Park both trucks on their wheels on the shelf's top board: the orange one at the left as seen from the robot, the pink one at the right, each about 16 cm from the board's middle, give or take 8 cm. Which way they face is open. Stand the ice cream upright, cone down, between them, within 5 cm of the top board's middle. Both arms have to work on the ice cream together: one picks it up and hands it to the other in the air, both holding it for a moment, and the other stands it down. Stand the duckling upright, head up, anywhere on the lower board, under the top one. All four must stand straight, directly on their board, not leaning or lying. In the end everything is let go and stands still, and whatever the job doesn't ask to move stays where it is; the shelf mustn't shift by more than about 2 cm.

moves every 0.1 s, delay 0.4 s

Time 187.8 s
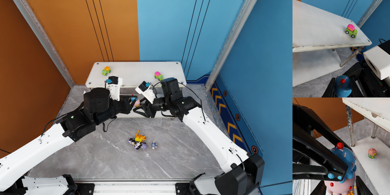C550 R485624340412544519531521593048 L487612346562532572576452456025

R521499482496494498500 L495506505499507515490
R536490487498499498500 L492486516503506515490
R548480494501505498500 L489468528506503513490
R548474498504509498500 L492448539514501512490
R542474497506510498500 L495436545521500511490
R530482496505507499500 L502450559524499515490
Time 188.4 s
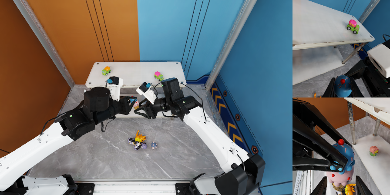C550 R489625338413547516530524592048 L486612347561538569578458454025

R523488497503506499500 L505470571524498519490
R514494498502504499500 L506497575519497520490
R508496498502502499500 L506511574516496519490
R505496497 L506519557511497513490
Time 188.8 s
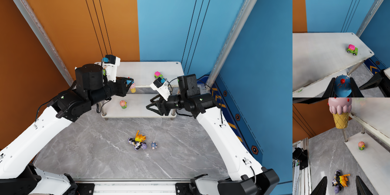C550 R502617340416547528541519589048 L483590361558527577581472449024

R505496497 L507516543509498508490
R505496497 L507512528507499504490
R505496498 L506510521505499502490
R504496498 L503508516504499501490
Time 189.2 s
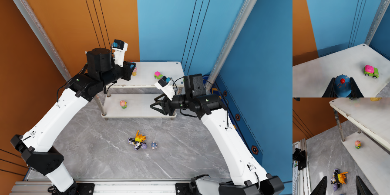C550 R505617340417547530543519588048 L486594383551527582586493449024

R502498499 L502508514503499502490
L501509513502499502490
L501506511
L501506511
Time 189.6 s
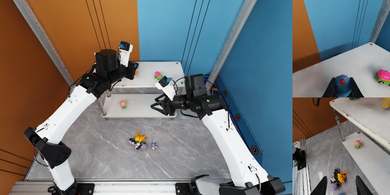C550 R506616339417547532544517588048 L487597388551525582585497448024

L501507511
L500507510
L500505507
L499501503
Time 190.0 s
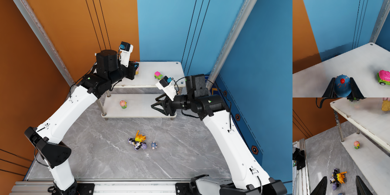C550 R506615339417547532544517588048 L487597388551525583585498448024

hold
L500500500500499500504
L500500500500500500490
L500500500500500500493
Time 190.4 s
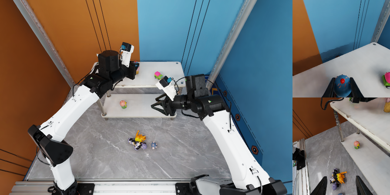C550 R506615339417547532544517588048 L488599391550524583586499449024

L501500499500500500493
L501500499500500500493
L501500499500500500531
L501500499500500500531
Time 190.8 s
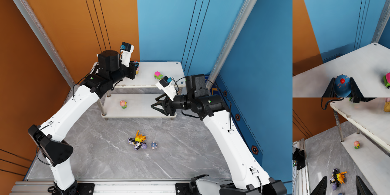C550 R506615339417547532544517588048 L487599391550524583586499449024

L501501499499500500521
L501502499
hold
hold
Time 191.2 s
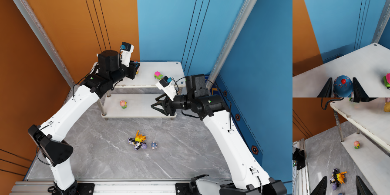C550 R506615339418547532544517588048 L487598391549524584586499449053

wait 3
L495498491498500501500
L489494483497500502500
L481485469
L473473455500500500500
L469463448503500498516
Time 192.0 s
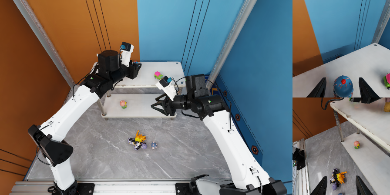C550 R506615339418547532544517588048 L487599391549524584586499449055

L469458449505500497516
L476466459504500497518
L484480469502500498510
L492494481500501500506
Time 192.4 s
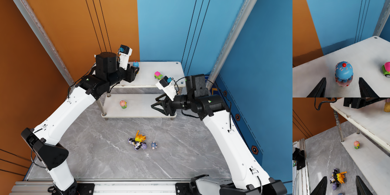C550 R506615339418547532544517588048 L482599383548530583586500450061

L496500489
L497498492
L497495492
L497494492
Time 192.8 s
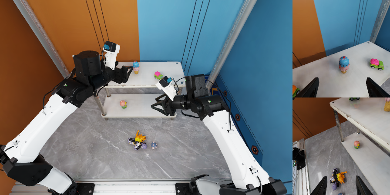C550 R506616339418547532544517588048 L476589374549524584587500450079

L497494492
L497494492
L497493493
L499494495
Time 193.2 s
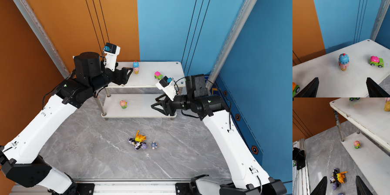C550 R506616339418547532544517588048 L476591373548526584587500450079

L500497498
hold
L501502501
L501502501
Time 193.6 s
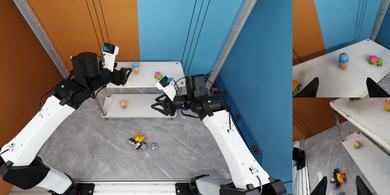C550 R506616339418547532544517588048 L475589372549524584587500450079

L501502501
L501502501
L501502501
L501502501
L501502501
L501502501
L501501501
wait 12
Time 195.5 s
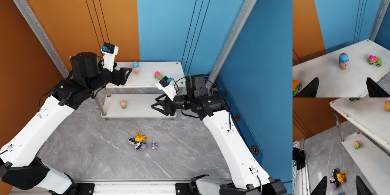C550 R506616339418547532544517588048 L475589372549525584586500450079

done
